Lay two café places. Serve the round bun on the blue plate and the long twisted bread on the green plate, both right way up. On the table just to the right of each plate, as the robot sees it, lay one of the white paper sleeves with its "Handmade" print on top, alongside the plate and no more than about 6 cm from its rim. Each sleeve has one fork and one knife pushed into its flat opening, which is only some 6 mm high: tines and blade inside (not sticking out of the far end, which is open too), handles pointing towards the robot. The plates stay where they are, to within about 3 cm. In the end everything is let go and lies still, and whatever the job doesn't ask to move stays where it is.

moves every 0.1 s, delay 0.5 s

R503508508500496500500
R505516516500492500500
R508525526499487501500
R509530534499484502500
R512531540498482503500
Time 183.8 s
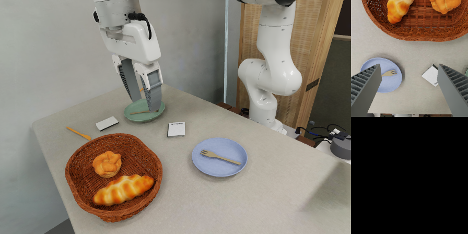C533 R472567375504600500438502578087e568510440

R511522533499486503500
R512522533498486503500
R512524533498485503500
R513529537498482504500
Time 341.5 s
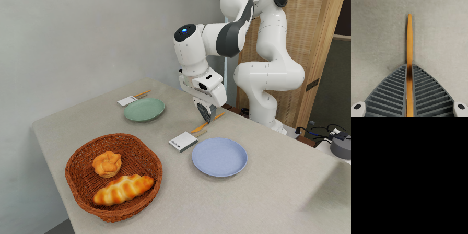C533 R522623428519597516561501421007e588528501

R499497496
R500498497
R501498498
R501499499
R501499499
R502499499
R502499499
R502499499
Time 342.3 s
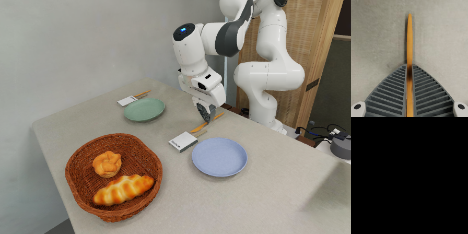C533 R521623427520597516561501421007e588527501

R502499499
R502499499
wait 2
R499499499
R497499498
R495500496
R494500495
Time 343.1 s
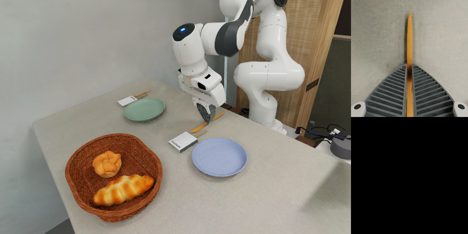C533 R521623427520597516561500420007e588527501

R494501495
R494502495
R493503495
R493503495
R493503495
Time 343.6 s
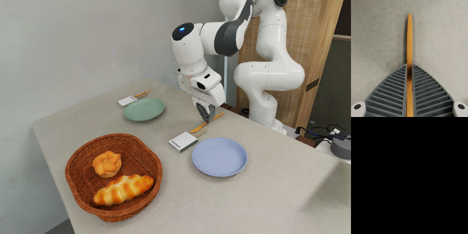C533 R521622427520597515560500420007e587527500

R493502496
R493502496
R493502496
R495502496
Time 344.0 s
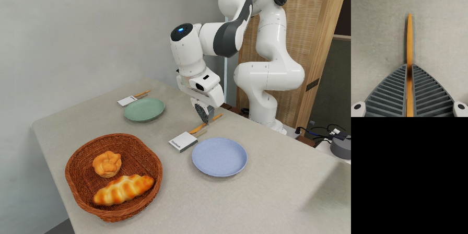C533 R519622425520597516560501420007e586525498

R497502498
R498502499
R499502499
R499502499
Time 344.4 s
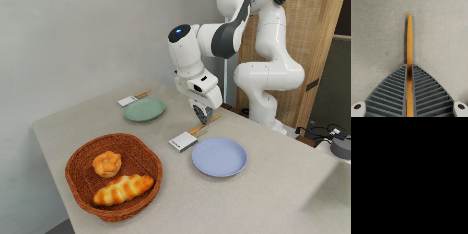C533 R518622424520597516560501420007e584524496

R499502499
R499502499
hold
hold
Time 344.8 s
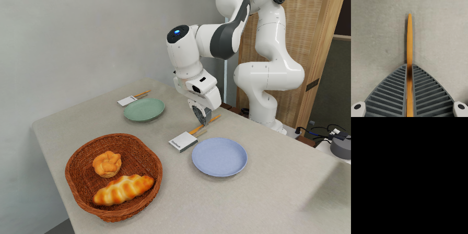C533 R517622423520597516560501420007e583523495

hold
hold
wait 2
R498500499
R496500498
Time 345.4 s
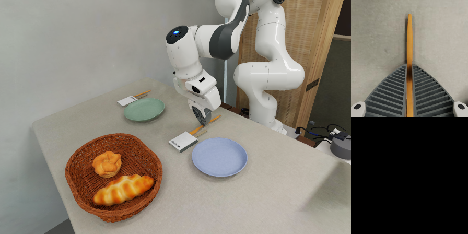C533 R517623423520597516560501420007e583523495

R493500496
R491500495
R490500494
R490500493
R491499493500499499500
R491499493
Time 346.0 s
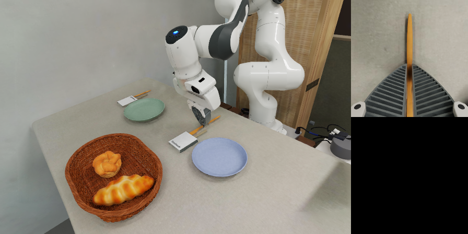C533 R516623423520597515560500420007e582523495

R491499493
R490500493
R490500493
R491500493
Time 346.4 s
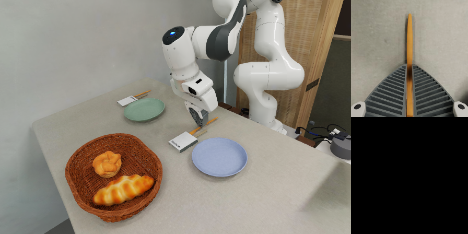C533 R513623421520597515560500420007e580522493

R491500493
R491500493
R493500496
R494500496
